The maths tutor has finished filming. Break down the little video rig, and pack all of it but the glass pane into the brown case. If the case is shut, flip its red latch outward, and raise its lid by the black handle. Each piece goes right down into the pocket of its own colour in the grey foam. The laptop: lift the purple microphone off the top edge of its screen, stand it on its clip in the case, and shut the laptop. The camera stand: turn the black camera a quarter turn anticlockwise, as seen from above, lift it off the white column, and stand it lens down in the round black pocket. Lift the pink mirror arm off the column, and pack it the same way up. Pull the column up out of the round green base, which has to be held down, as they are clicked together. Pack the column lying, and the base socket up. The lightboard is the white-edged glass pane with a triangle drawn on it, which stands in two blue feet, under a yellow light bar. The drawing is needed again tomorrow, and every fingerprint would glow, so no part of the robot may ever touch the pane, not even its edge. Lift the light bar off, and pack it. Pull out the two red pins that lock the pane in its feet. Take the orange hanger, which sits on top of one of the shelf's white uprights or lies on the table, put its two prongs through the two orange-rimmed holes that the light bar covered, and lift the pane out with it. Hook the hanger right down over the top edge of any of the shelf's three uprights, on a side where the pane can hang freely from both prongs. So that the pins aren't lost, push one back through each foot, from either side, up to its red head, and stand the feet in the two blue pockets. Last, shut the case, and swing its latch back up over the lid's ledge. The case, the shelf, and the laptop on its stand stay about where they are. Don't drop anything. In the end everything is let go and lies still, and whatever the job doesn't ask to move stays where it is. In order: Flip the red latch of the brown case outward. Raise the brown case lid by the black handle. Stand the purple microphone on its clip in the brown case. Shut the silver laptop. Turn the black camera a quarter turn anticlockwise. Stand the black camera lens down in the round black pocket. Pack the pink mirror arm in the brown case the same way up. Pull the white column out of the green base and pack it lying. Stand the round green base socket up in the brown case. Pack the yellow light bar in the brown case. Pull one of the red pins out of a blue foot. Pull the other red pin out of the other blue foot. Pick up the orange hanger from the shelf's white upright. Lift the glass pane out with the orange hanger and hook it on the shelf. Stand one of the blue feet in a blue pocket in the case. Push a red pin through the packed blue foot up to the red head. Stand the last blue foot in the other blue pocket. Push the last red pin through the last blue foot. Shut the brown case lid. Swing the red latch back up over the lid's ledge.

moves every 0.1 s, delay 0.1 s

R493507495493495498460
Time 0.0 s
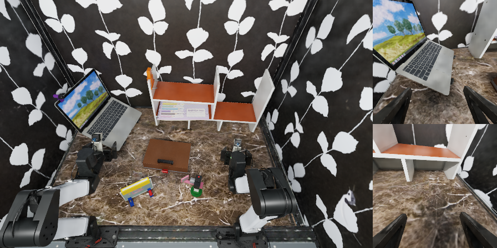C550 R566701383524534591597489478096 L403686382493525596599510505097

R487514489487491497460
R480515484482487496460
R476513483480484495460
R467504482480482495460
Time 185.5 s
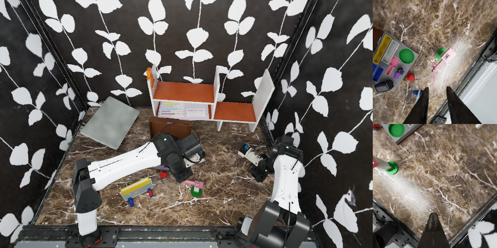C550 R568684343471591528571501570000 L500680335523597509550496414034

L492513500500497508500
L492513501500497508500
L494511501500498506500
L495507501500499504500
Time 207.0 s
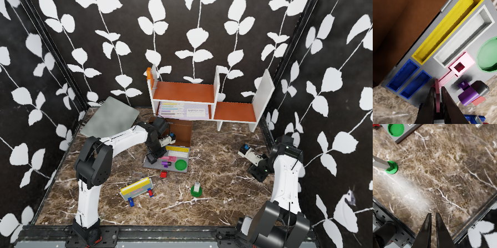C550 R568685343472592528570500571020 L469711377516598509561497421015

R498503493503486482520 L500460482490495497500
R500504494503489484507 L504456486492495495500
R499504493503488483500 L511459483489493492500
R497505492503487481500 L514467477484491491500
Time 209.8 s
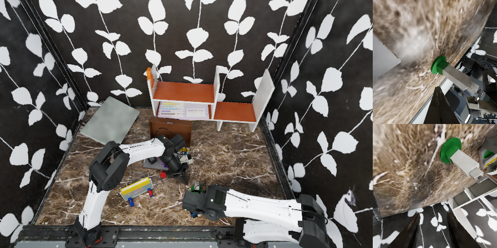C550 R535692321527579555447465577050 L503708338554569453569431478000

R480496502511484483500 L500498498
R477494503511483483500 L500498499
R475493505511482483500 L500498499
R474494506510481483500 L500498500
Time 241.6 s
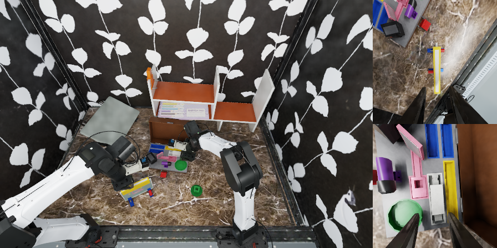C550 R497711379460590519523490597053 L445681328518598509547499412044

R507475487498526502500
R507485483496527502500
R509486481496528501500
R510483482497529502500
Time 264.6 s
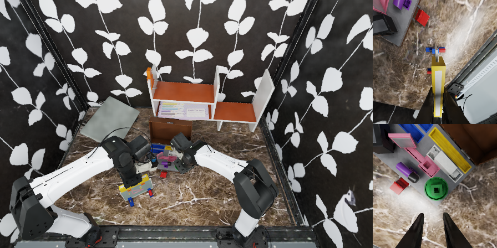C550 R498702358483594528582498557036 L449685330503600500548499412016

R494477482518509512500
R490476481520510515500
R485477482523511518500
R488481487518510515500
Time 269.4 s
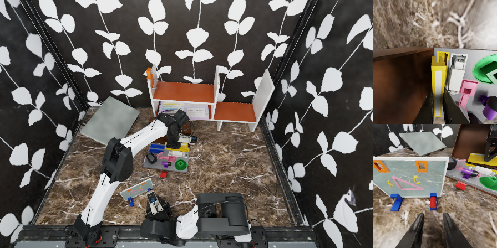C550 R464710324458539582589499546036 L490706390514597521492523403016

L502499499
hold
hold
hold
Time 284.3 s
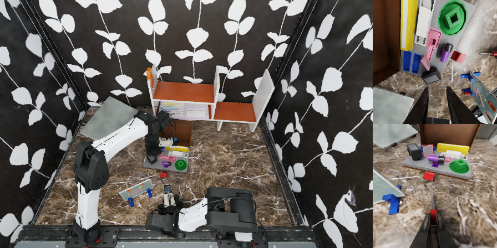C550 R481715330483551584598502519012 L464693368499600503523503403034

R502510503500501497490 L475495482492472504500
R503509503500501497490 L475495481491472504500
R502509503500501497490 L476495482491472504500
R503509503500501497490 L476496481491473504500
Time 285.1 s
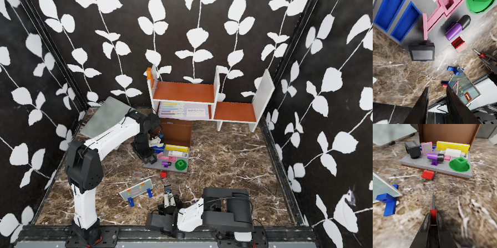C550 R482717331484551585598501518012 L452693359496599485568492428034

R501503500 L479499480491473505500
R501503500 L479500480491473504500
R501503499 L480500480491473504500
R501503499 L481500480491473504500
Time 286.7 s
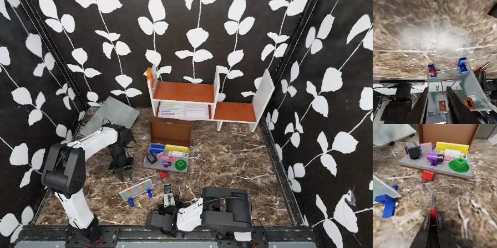C550 R482717331485550585598500518012 L435702339518588456596494526034

R501502499 L496503492495486503500
R501502499 L496501492496490503500
R500502499 L494501492495491503500
R500502499 L493501491495492503500
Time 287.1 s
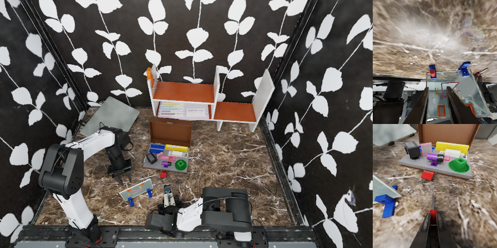C550 R482717331485550585598500518012 L434704337522586455592497539034

R500502499 L493501491495493503500
R500502499 L494500491496494502500
R500502499 L495499493497496502500
R500502499 L496498495498497502500
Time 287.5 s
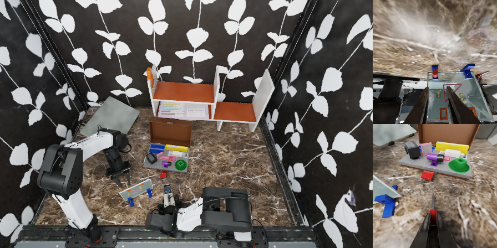C550 R482717331485550585598500518012 L433706335524585453589499545034

L496497496498498502500
L496497496498499502500
L496497496498499502500
L496497496497499502500
L496497496497499502500
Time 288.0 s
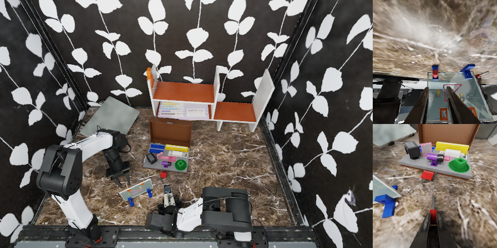C550 R482717331485550585598500518012 L433706335525585454589499546034

L496497496498499502500
L497498496
L498498497
L498499498
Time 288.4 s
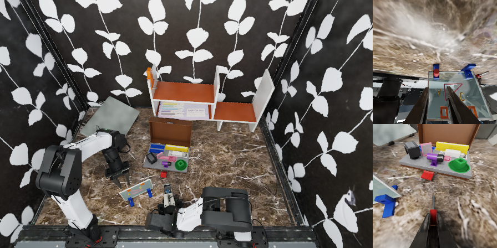C550 R482717331485550585598500518012 L433705334525585453588501547034

hold
hold
hold
R501501500500500500517
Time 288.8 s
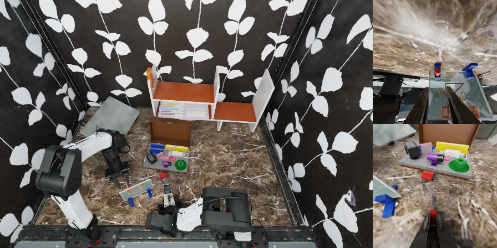C550 R482717331485550585598500518012 L432705334524585452588502547034

R501501500500500500517
R501501500500500500514
R499497501
R498497500
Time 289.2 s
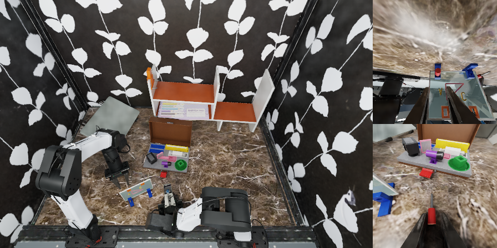C550 R482718331486552584598498518027 L432705334524585452588502547034

R498497500
R498497500
R498497500
R498497500
R498497500
R498497500
R498497500
R498493498 L504510497499500499500
R499490496 L506517494
R499489496 L507518495499500498500
R499483493 L508517498
R500479492 L509515500
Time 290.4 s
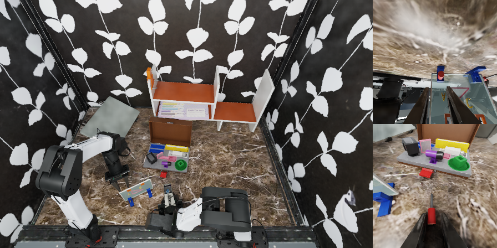C550 R482718331486552584598498518028 L432708331523584451588503547034

R499475491501500503500 L509515498
R497473492503501504500 L508514498
R494471494504501507500 L508512499
R492470495504502508500 L508512500
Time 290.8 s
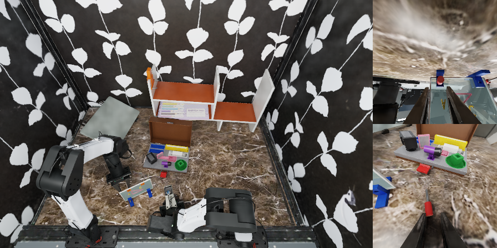C550 R485717328488556582598493519028 L433711330524584452588502547034

R492471497505502509500 L507510500
R490473499505502509500 L507510499
R490476500505502509500 L507511498
R490476501505501510500 L507511498
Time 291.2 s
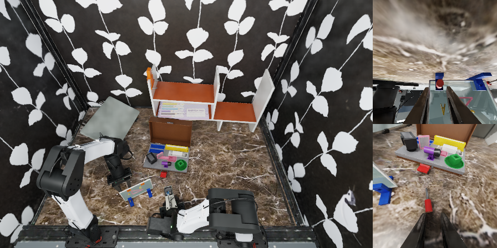C550 R486716327489556582598492519028 L434712330524585452588502547034

R489476501505501510500 L506509499
R489476501505501510500 L505507500
R490479501505501509500 L505506500
R493484502505502506500 L505505500
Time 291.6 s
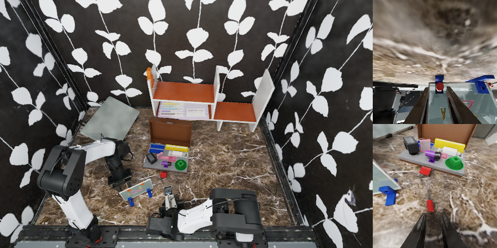C550 R484713327487555582598496519028 L434714329524585453588502547034

R496491503504501504500 L505505500
R499495502503501502500 L504504500
R500498501 L502502500
hold
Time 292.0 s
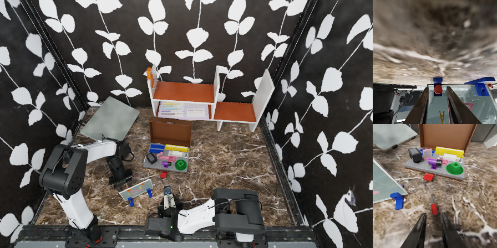C550 R482710327485551584598500517028 L435715329525584452588501547034

hold
R501502500
R501502500
R501502500
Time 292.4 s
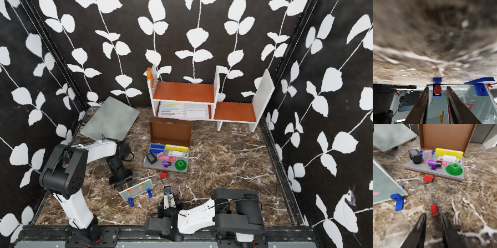C550 R482709327485551585599500517028 L435715329525584452588501548034

R502502500
R502502500
R502502500
R502502500
R502502500
R502502500
hold
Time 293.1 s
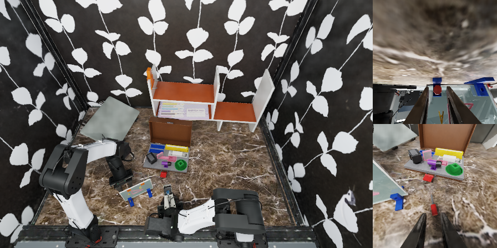C550 R483710327485551585599500517028 L435715329525584452588501548034

hold
hold
hold
L500500499500500500466
L500500499500500500466
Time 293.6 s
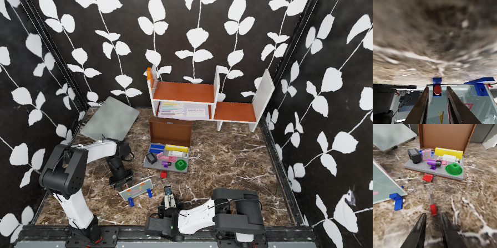C550 R483710327485551585599500517028 L435715329525584452588501548028

L500500499500500500479
L500500500500500500489
L500500500500500500489
L500500500500500500489
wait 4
L499500502
L498500505
L497501507
L497501509
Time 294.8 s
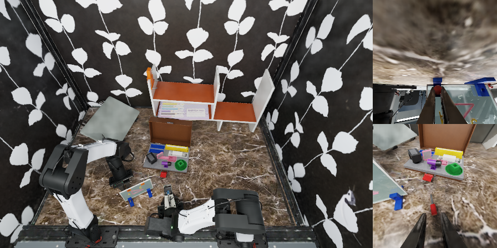C550 R483710327485551585598500517028 L435715329525584451588501548012

L495500513
L493500517
L491500520
L491500519503502500490
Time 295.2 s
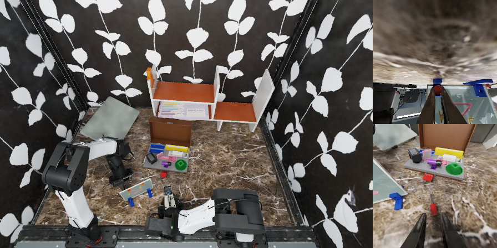C550 R483710327485551585598500517028 L435715331526582449587502548012

L492500517503502500490
L493500516503502500490
L493500515503502500490
L493500516503502500490
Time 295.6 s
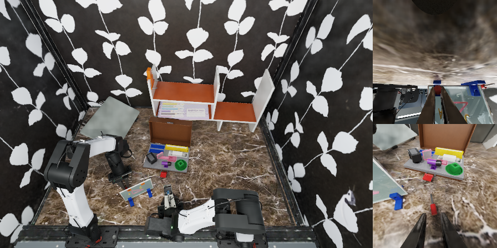C550 R483710327485551585598500517028 L433715334526582450588502548012

L494499514503502501490
L495499511
L496499508
L497499507
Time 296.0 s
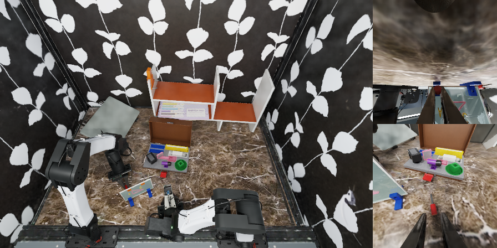C550 R483710327485551585598500517028 L432715336526583450588501548012

L497499507
L497499507
L497499505
L498499503
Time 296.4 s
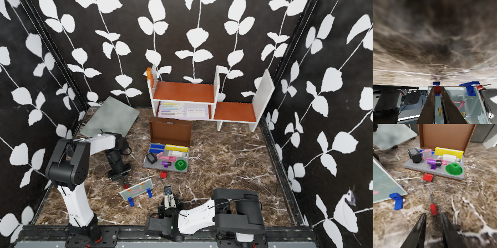C550 R483710327485551585598500517028 L432715337525584451588501547012

hold
hold
hold
hold
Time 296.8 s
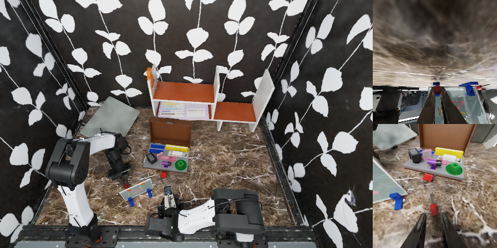C550 R483710327485551585598500517028 L431715338525584452588501547012

hold
L500499504499492501490
L500499509500484502490
L500497514500477503490
L501496517501474503490
L502495522503473503490
L502493526504472503490
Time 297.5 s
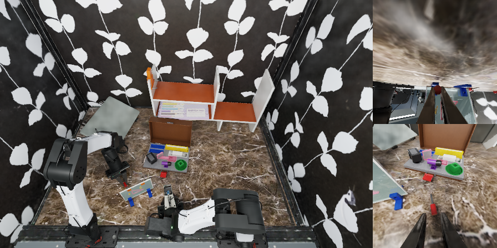C550 R483710327485551585598500517028 L429715340530584454578506562012

L501490531506472503490
L500489534507471503490
L499488535508471503490
L499489536507471502490
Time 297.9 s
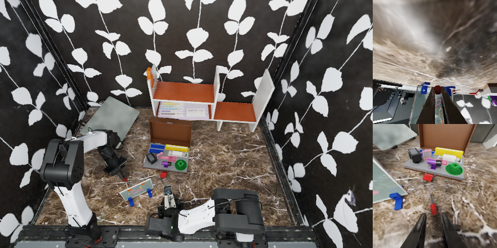C550 R483710327485551585598500517028 L428714347536586464560509580012

L499490537507471502490
L499491538508472502490
L499492537508472503490
L498492537509471503490
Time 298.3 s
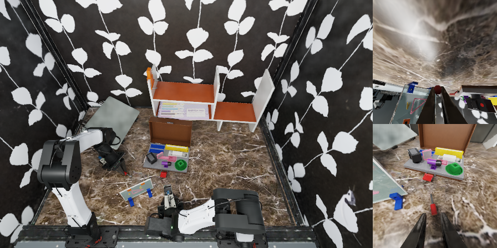C550 R483710327485551585598500517028 L426713355539589475537509592012

L498494536509472502490
L498495535510473502490
L499499528509477501490
L500502520508481500490
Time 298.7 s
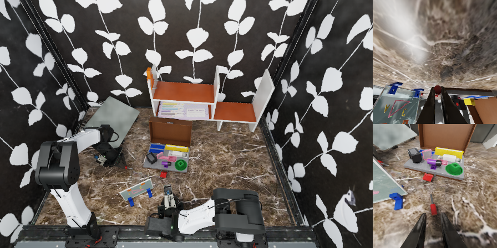C550 R483710327485551585598500517028 L424714363539591489513506599012

L500505512506487500490
L501505509505491500490
L501504509505495499490
L501503507505496499490
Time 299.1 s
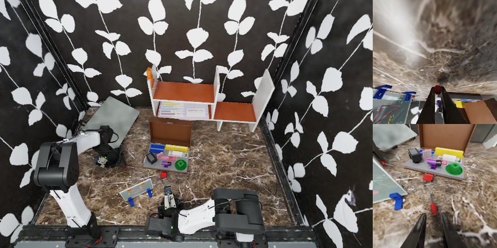C550 R483710327485551585598500517028 L424716364539592494502505600012

L501504506504497499490
L501505505503498499490
L501505504503498499490
L501506503502498499490
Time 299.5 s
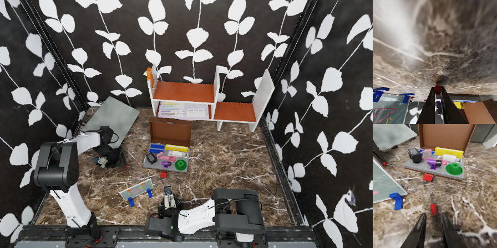C550 R483710327485551585598500517028 L424717365539592496501504600012

L502506502
L502505502
L502504502
L502504502
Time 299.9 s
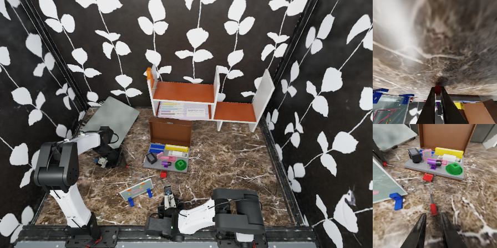C550 R483710327485551585598500517028 L424718365539592496501504600012

L502504502
L502504503
L501504502
L500503502
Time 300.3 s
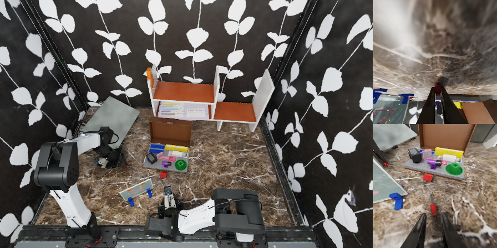C550 R483710327485551585598500517028 L425718365541591497500504600012

L499502501501500501517
L500501501500501500517
L500501501500501500514
hold
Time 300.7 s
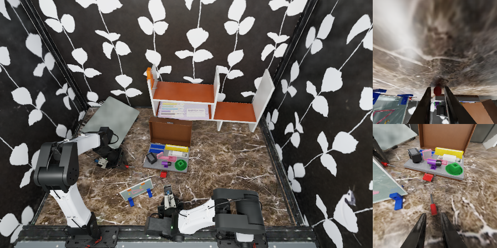C550 R483710327485551585598500517028 L424718365541591497499504600027

hold
hold
hold
hold
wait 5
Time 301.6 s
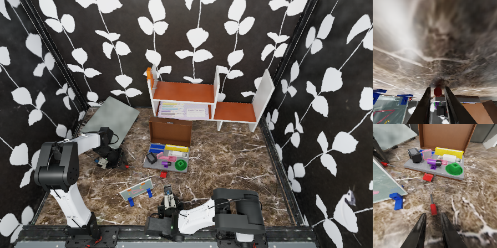C550 R483710327485551585598500517028 L424718365541591497499504600028

hold
hold
L494487500500500503500
L488476499500501505500
L490468505506504510519
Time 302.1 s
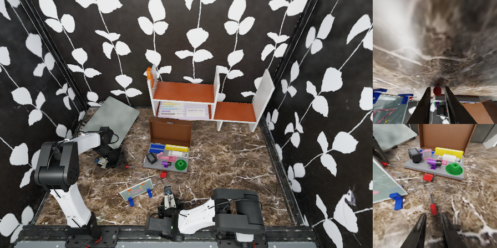C550 R483710327485551585598500517028 L424717365540591496500504600028

L492463509513507513519
L497464511517509516511
L502468512518511518500
L503471514518512518500
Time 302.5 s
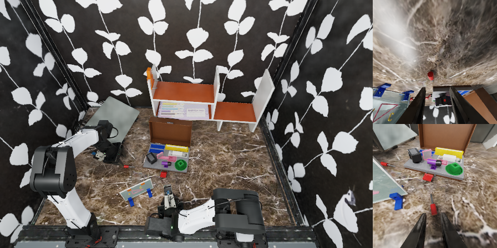C550 R483710327485551585598500517028 L423708368530595504507494600046

L502471517518511519500
L502468522520511519500
L503464526522511519500
L504460528523511519500
